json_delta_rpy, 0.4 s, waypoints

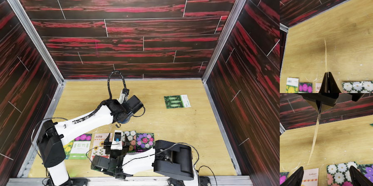R 212 58 132, 97 4 -22, 0 -98 -18, 80. L 342 58 202, 70 28 -66, -3 -91 -41, 4. Camera -115 -64 883, 63 0 -77, -1 -100 -1

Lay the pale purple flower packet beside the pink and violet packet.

{"right": {"position": {"x": 5.4, "y": 40.0, "z": 5.0}, "rotation": {"roll": 13.7, "pitch": -8.3, "yaw": -3.2}}, "left": {"position": {"x": 2.0, "y": 4.0, "z": -2.0}, "rotation": {"roll": 1.3, "pitch": 0.1, "yaw": 0.5}, "grip": 0.00}}
